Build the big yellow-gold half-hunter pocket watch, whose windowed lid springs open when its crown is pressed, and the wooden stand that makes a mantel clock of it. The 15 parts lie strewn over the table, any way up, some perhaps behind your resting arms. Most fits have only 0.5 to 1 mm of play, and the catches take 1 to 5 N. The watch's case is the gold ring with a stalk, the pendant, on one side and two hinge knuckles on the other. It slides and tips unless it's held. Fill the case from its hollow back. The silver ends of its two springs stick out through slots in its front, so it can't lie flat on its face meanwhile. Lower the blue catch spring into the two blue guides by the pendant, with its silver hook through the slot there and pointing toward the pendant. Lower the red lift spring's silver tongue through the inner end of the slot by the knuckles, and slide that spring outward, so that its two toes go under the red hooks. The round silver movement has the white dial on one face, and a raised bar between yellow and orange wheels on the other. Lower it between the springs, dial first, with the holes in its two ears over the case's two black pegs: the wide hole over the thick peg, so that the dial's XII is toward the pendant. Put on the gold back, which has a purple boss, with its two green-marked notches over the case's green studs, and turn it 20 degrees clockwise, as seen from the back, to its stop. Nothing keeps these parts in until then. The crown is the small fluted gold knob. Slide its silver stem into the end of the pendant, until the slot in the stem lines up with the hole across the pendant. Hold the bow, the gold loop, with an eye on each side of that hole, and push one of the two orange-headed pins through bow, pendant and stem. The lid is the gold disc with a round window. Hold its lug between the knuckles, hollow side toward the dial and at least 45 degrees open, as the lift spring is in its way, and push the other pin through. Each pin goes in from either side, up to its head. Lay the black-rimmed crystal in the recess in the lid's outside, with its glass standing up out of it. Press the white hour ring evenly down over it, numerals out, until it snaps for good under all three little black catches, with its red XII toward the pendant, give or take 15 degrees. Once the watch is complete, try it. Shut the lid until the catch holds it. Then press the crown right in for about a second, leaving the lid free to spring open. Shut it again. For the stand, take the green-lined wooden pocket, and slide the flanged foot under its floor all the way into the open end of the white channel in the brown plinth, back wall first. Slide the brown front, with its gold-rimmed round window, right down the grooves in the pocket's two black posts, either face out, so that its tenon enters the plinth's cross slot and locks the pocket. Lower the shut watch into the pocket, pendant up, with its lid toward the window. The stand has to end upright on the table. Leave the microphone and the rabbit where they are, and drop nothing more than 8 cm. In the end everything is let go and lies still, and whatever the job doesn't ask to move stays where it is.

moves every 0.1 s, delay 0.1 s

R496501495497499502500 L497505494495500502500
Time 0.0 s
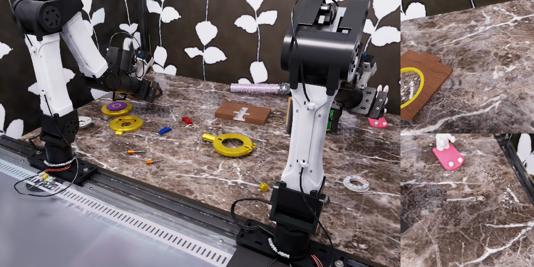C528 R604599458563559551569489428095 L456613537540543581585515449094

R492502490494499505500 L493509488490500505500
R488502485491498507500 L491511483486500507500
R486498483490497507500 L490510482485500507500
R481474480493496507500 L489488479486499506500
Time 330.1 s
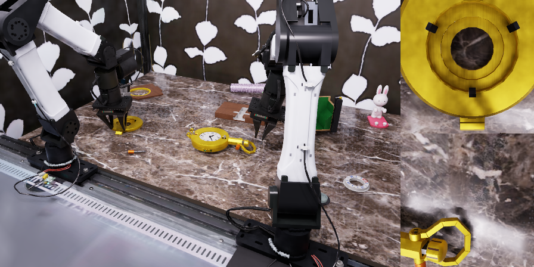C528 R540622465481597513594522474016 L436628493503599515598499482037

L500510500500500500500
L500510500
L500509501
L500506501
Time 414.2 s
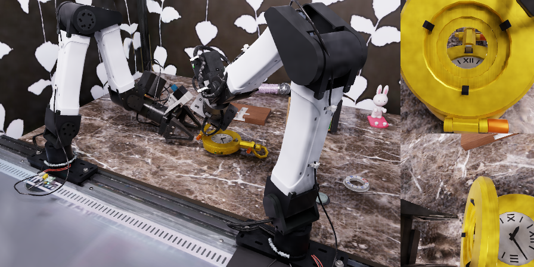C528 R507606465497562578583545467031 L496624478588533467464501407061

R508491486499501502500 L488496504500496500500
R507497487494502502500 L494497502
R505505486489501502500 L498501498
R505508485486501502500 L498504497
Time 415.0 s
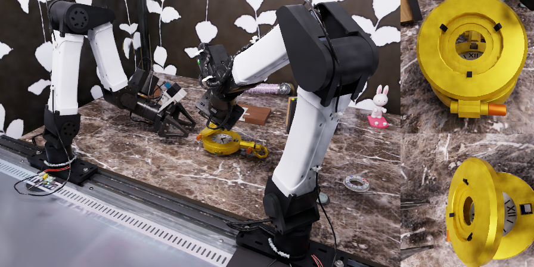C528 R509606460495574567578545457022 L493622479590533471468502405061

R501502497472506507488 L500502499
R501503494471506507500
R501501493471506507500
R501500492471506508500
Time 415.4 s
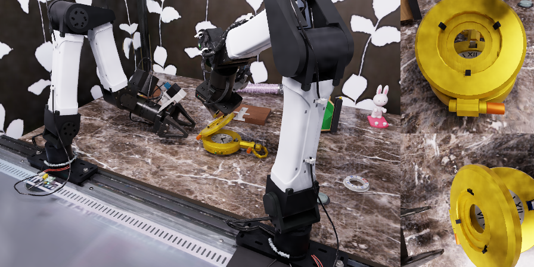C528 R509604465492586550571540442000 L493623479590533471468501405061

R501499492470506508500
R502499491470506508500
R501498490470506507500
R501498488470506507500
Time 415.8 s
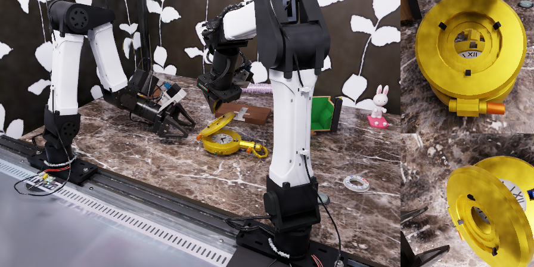C528 R508603469487595530564531429000 L493623479590533471469501405061

R502498490477505506500
R504498491483503504500
R504498491487502502500
R503497495491501502500
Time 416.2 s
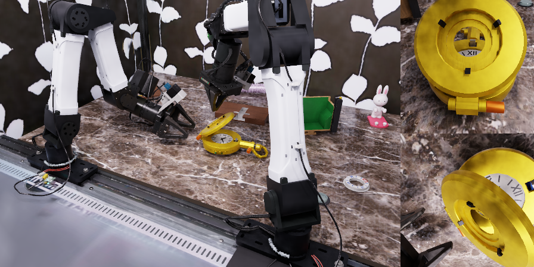C528 R509603471483597515559522422000 L493623479589534471469500405061

R502497496493501501500
R505499495494501501500
R507500497496501500500
R508501499497500500500
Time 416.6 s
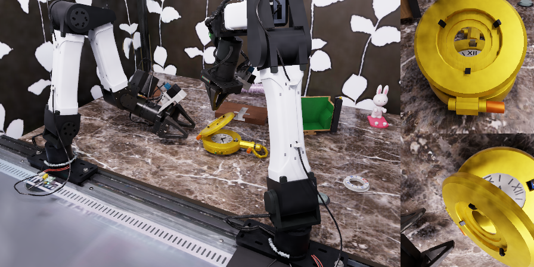C528 R509603472481597512557521421000 L493623479589534471469500405061

R507500498
R505500497497500500500
R503500497497499500500
R502499496497499500500
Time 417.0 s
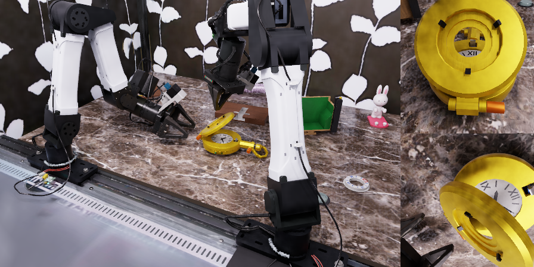C528 R511603473481597512556521420000 L493623479590533471469500405061

R502499496497499500500
R502499496
R502499496
R501499496
R501499497
R500500498
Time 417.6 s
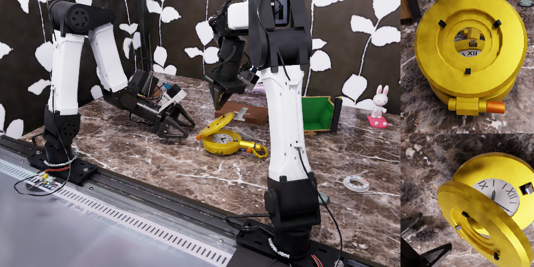C528 R511603472481598510556519420000 L493623479590533471469500405061

hold
hold
R503502499
R506504497
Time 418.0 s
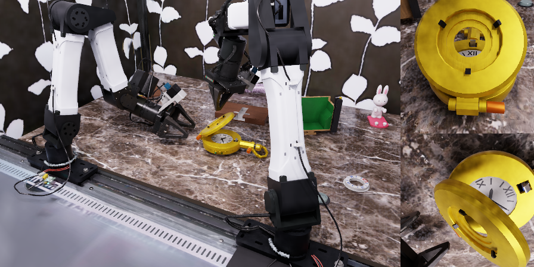C528 R511603472481598509557519420000 L493623479590533471469500405061

R509506496
R510508494
R509507495
R507504497503499500500
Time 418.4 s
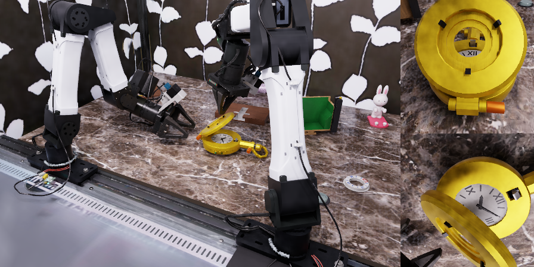C528 R514606470481598506556516419000 L493623479590533471469500405061

R507502498504499500500
R507501499505499500500
R509502499505500500500
R511505498505500500500
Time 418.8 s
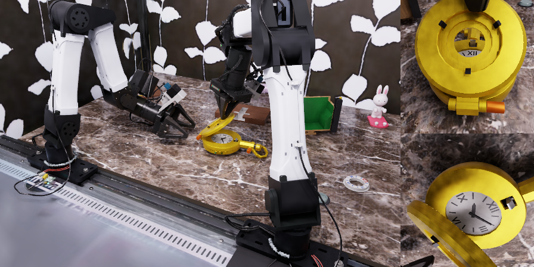C528 R515609470480598506557517420000 L493623479590533471469500405061

R512509497504500499500
R513512497504500499500
R512512497504500499500
R511512497504501499500
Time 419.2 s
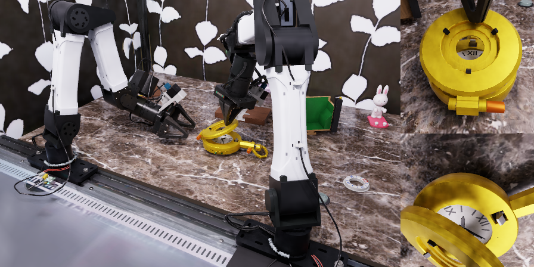C528 R518614469480598506557517420000 L493623479590533471469500405061

R509510498504501499500
R508508497504500499500
R507506498504500499500
R507506498504500499500
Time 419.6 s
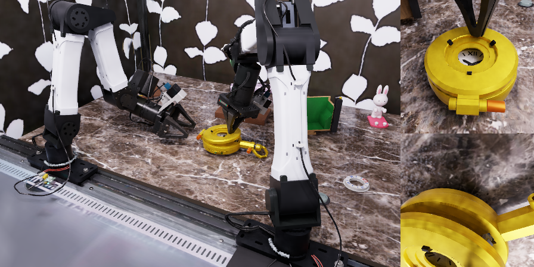C528 R520619467480598506557517419000 L493623479590533471469501405061

R507505496502501498500
R508506494
R508503494
R509506492499501497500
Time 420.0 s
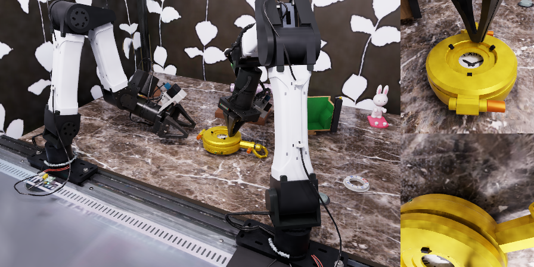C528 R520621467479597507557518420000 L493623479590533471469501405061

R509508490497501496500
R509510489497501496500
R510512488496501496500
R510514486495501496500
R511516484494501495500
R511516484494501495500
R510515484494501495500
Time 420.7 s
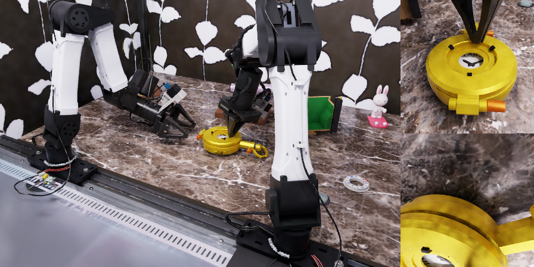C528 R520622467478597508557519420000 L493623479590533471469501405061

R510515484494502495500
R510513486494502495500
R510513486494502495500
R510513486494502495500
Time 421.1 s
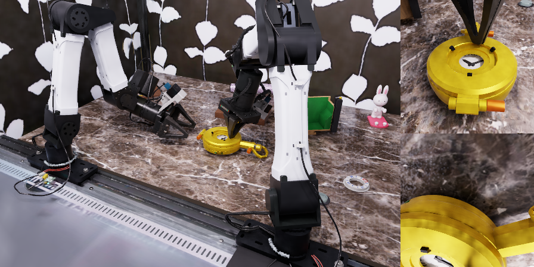C528 R521622467478597508557519420000 L493623479590533471469501405061

R510513486494502495500
R510513486494502495500
R510513486494502495500
R508509489496502496500
R507505493498502497500
R507497492498502497500
R507490490497502497500
R507476493499502497500
R507461497500502497500
R506463499501502498500
R503469502504501499500
R501479500504501500500
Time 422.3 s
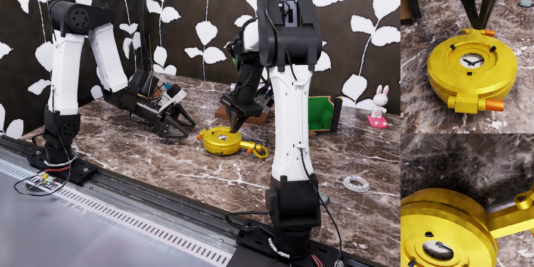C528 R522617466480598505557515419000 L493623479590533471469501405061

R500484500504500500500
R500484502504500500500
R500484503505500500500
R500486503505500500500
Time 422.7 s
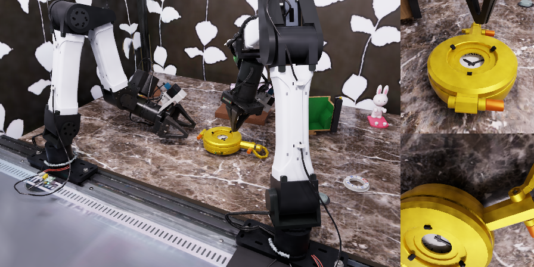C528 R522616465480598504557515419000 L493623479590533471469501405061

R500489504504500500500
R500495503
R499500503
R499502502
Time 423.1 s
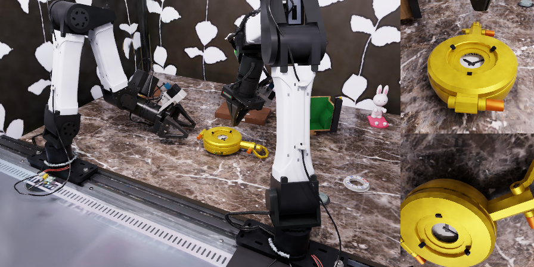C528 R523612466480598508557518420000 L493623479590533471469501405061

R499502502
R499502501
R499502501
R499502501
R500503500
R500503500
R500503499
R500503500
R500503500
R500503500
R500503500
R500502500
hold
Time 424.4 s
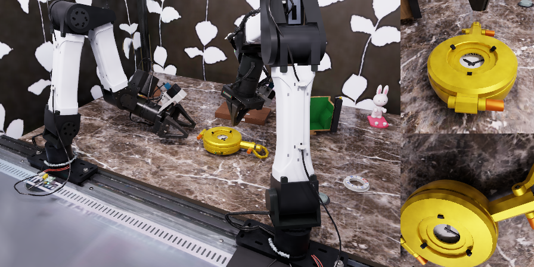C528 R523612466481598508557518420000 L493623479590533471469501405061

hold
hold
R506501496500507499500
R512502492500513499500
R520504480499518498500
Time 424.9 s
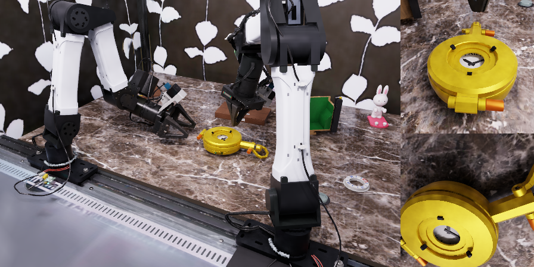C528 R523613466481598508555518418000 L493623479590533471469501405061

R527502469498521498500
R523494475500518498500
R523492476501518498540
R524496473500518498540
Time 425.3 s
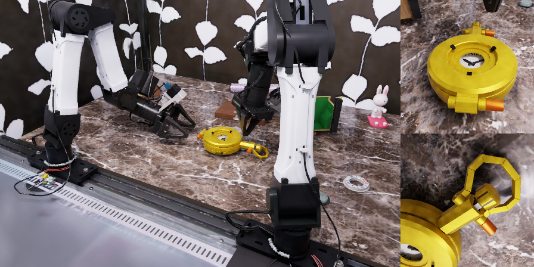C528 R530616458484599507540513409007 L493623479590533471469501405061

R521499473499516498532
R523499471499517497507
R524499470499518497500
R520500472499515498500
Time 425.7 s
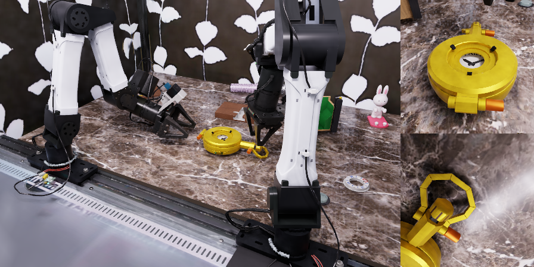C528 R536616451487599507525510404046 L493623479590533471469501405061

R523500470498517497500
R523501469498518497500
R520501472498515498500
R522501469498516497500
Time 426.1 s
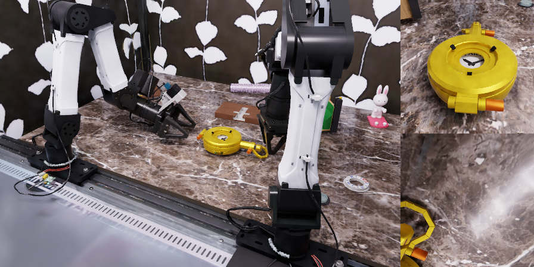C528 R543617442490599506508507401046 L493623479590533471469501405061

R523501467498517497500
R519502469497514498500
R521502468497516497500
R522503465497517497500
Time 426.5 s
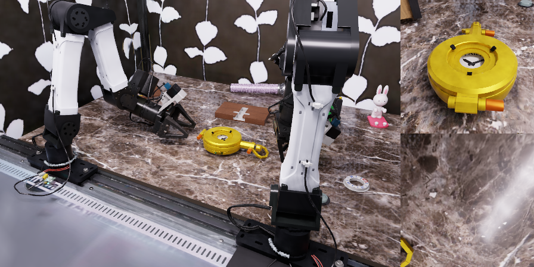C528 R550618434493600506492505400046 L493623479590533471469501405061

R518503468496514498500
R520502467497515497500
R520503467496515497500
R516504467496513498500
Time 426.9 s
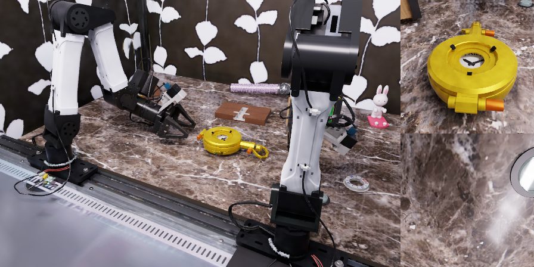C528 R557619427496600505477504403046 L493623479590533471469501405061

R516503469496513498500
R512503473497511499500
R510503473496511499500
R505502478497507499500
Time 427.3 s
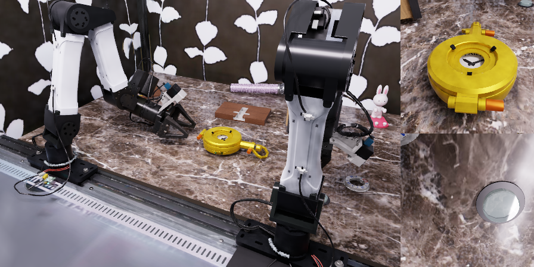C528 R563620420498600504463503407046 L493623479590533471469501405061

R503501481497506499500
R503502481497505500500
R503502480497506500500
R502502480497505500500
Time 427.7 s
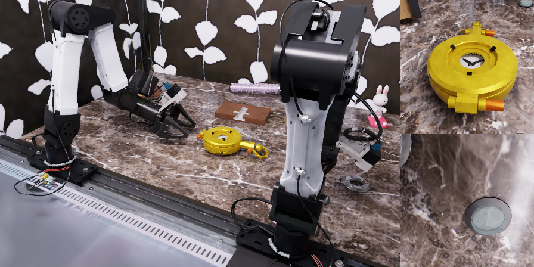C528 R566620417499600503457502410046 L493623479590533471469501405061

R501502482497505500500
R502502482497504500500
R501502482497504500500
R499502484497503500500
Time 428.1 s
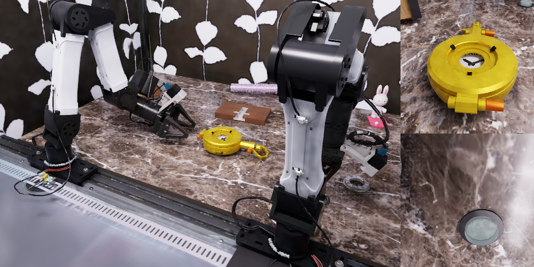C528 R568621414499600502452502412046 L493623479590533471469501405061

R497501487
R496501489
R496501489
R496501489
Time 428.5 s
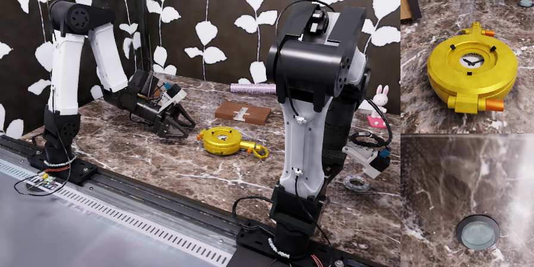C528 R568621413500600502450502413046 L493623479590533471469501405061

R496500491
R497500494
R498500497
R499501498
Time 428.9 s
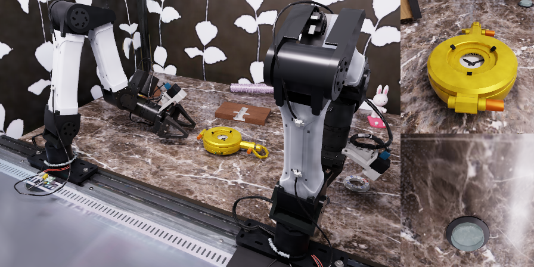C528 R567621411500600500450500413046 L493623479590533471469501405061

hold
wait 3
R503504505502499499500
R506507510504499497500
R504513509503499498500
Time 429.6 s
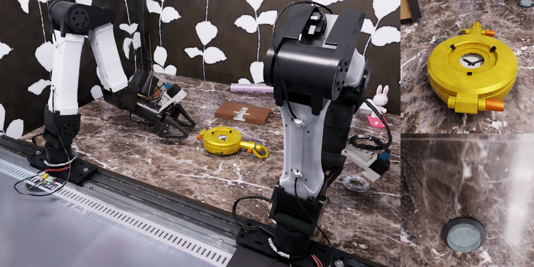C528 R567622411499600500450500413046 L493623479590533471469501405061

R503516507502498499500
R502514505
R502513505
R503511507
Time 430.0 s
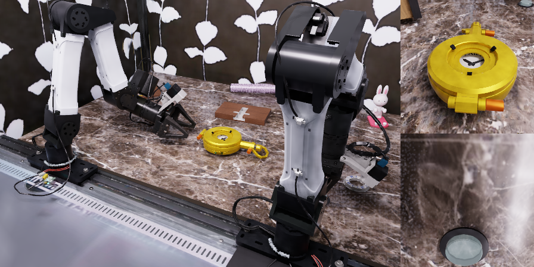C528 R567625411500600500451500413046 L493623479590533471469501405061

R503509507
R502509505
R501510504500499500500
R500511502
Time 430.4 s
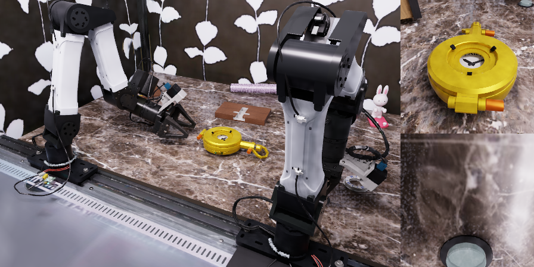C528 R567628411500600501451501413046 L493623479590533471469501405061

R500511502
R500509502
R501507504
R502505505
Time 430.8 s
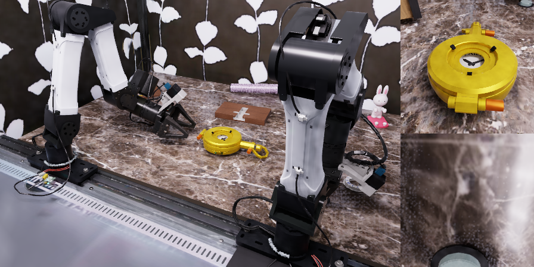C528 R567630410499600500451500413046 L493623479590533471469501405061

R502503505
R502503504
R501503503
R501503503
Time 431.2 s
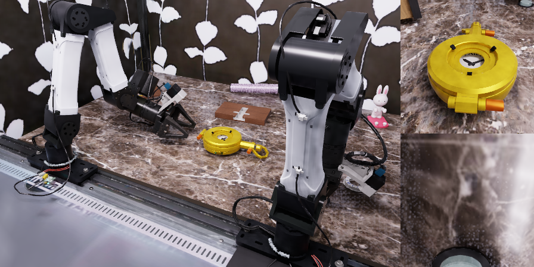C528 R567631410500600500451500413046 L493623479590533471469501405061

R501502503
R501501502
hold
hold
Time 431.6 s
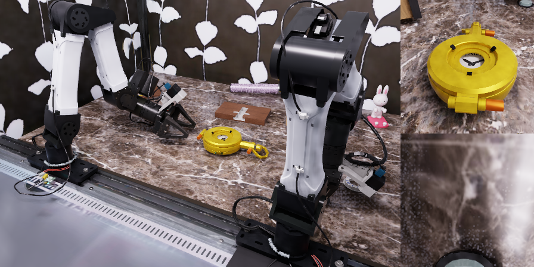C528 R567631411500600500451500413046 L493623479590533471469501405061

R500500501499500500473
R499500501499500501473
R500499501499500500485
R500499501500500500488
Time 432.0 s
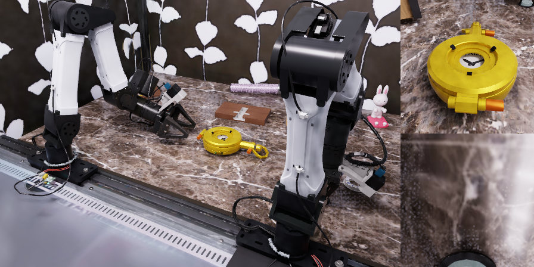C528 R567631411500600500451500413031 L493623479590533471469501405061

R500499501500500500488
R500499501500500501488
hold
hold
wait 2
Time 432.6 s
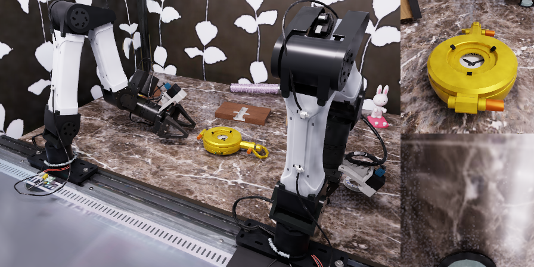C528 R567631411500600500451499413031 L493623479590533471469501405061

hold
R499498500 L495504495498504502500
R499497500 L490508491496507505500
R499496499501500499490 L486511486495510508500
R498494499 L483512484494511510500
R498487498504500498490 L483500492497515505500
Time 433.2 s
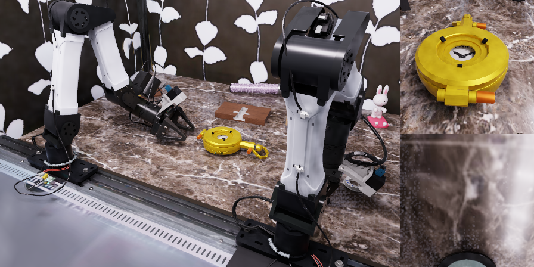C528 R567631411500600500451499413031 L491626477586537465463496407061

R498480498506500496490 L484488501499518499500
R493476507507499495490 L485482511500518492500
R487477515507499495490 L483485511498518489500
R479483524503494497490 L484500507494512493500
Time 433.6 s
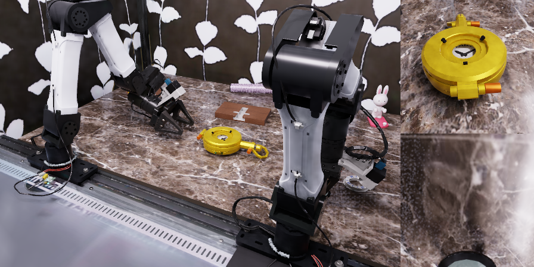C528 R566626412504600506453507412031 L490622484581537455451502413061

R476486529501492498490 L487507505492506496500
R476488530500490499490 L492506506493502498500
R475491529498489499490 L496501504494501498500
R474492528498489499490 L498497502495500499500
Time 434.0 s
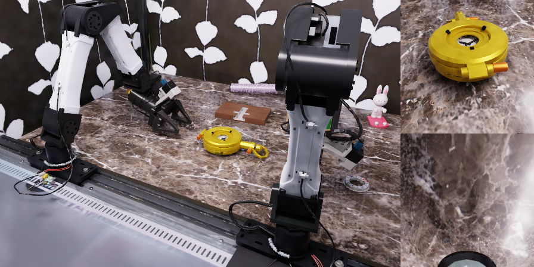C528 R557622422503600508466509406031 L488625489580533449446502416061

R475492527498489499490 L497496496495500499500
R475492527498489499490 L496497495495500500500
R475491528497488499490 L496497495495500500500
R475492527497488499490 L496497495495500500500
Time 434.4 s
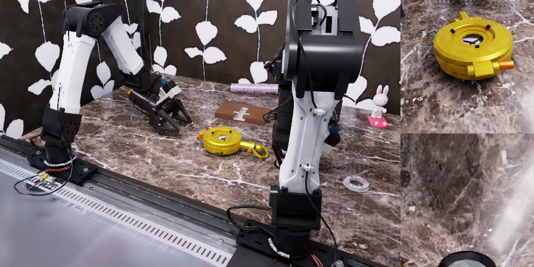C528 R548620432501600506482506402031 L488625490580533449445503416061

R475492527497488499490 L497497496496500500500
R474492525496487499490 L498498497497500500500
R475492523496487499490 L499499498
R475492524496486499490
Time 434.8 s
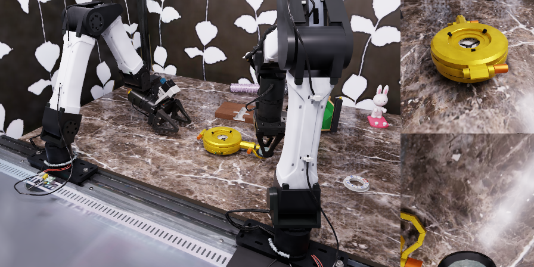C528 R539618443500600504497504400031 L487624489580531448445500416061

R474492524496485500490
R476493522496485500490
R474493522495484500490
R473493522494484500490
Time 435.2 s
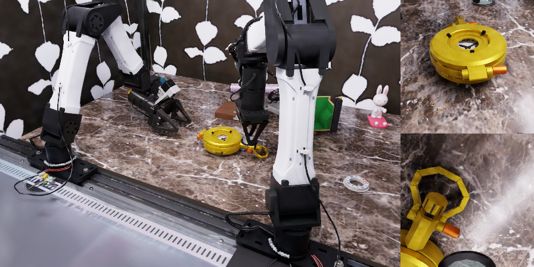C528 R530616453500600502512502401031 L487624488580530448445499416061

R474493521494485500490
R476495519496487500490
R480497514496489500490
R483498512497491501490
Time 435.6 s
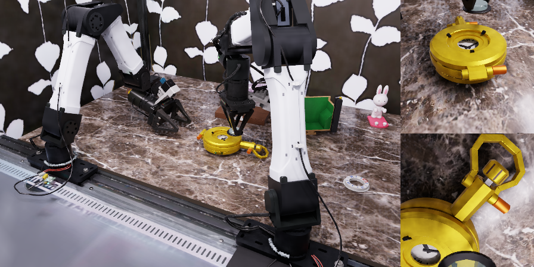C528 R522614463500600500527500404031 L487624488580530448445499416061

R485499511498493501490
R490500505498495501490
R492503503498497501490
R493506502498497500490
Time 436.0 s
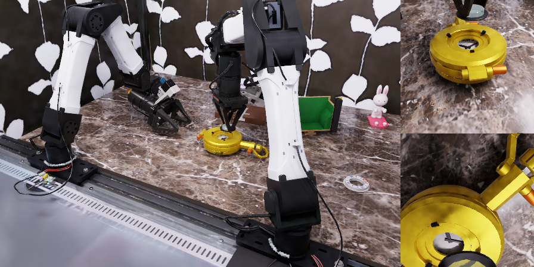C528 R518614467500600499533499406031 L487624488580530448445499416061

R493508503498498500490
R493508504
R494507505
R495506506
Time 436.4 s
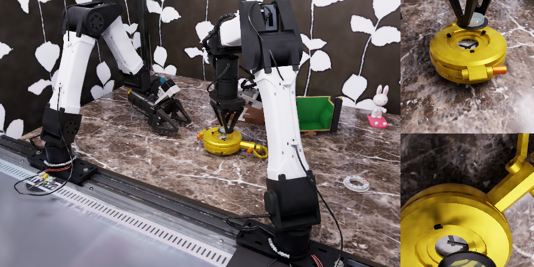C528 R517617468501600498534497406031 L487624488580530448445499416061

R495506505500499501490
R495504504
R495502504
R495500504
